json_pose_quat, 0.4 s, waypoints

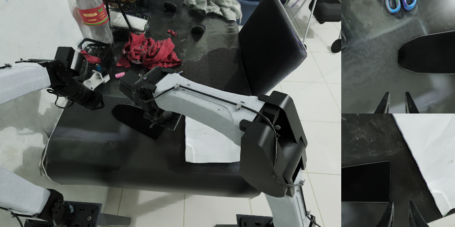R 300 14 101, 30 -13 -95, -40 -91 0, 23. L 363 280 85, 27 -13 -95, -43 -90 0, 22. Camera 3 -30 615, 53 6 -84, 7 -100 -3
{"right": {"position": [0.300, 0.014, 0.101], "rotation": [0.032, 0.965, -0.204, 0.160], "gripper": 0.023}, "left": {"position": [0.363, 0.280, 0.085], "rotation": [0.035, 0.964, -0.216, 0.149], "gripper": 0.022}}

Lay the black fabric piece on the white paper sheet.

{"right": {"position": [0.300, 0.041, 0.060], "rotation": [0.046, 0.959, -0.225, 0.167], "gripper": 0.022}, "left": {"position": [0.381, 0.267, 0.063], "rotation": [0.040, 0.962, -0.217, 0.161]}}
